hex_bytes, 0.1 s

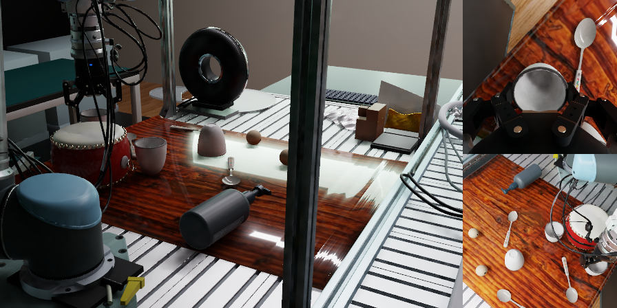R -346 416 1307, 0 100 -1, 96 0 29, 77. Camera 507, 0 37 93, 100 0 0

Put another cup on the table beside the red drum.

7CE76081F7FF80078C96D
